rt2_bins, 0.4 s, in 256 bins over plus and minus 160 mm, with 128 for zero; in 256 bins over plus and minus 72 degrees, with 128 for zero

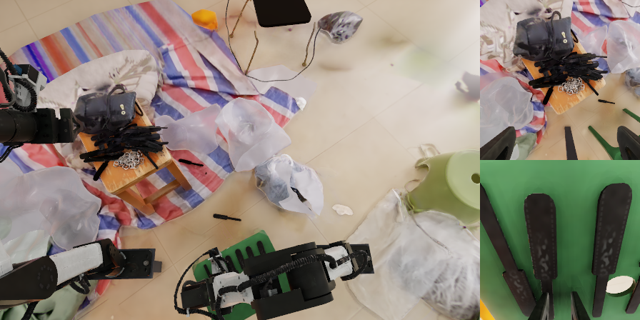R -71 1 -96, -1 -1 -100, 35 -94 0, 20. L 273 353 312, 49 -2 -87, 0 -100 2, 94. Camera -33 -48 837, 38 0 -92, -2 -100 -1

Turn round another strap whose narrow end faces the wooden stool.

0 133 136 142 128 128 130 201 128 128 128 128 128 128 0
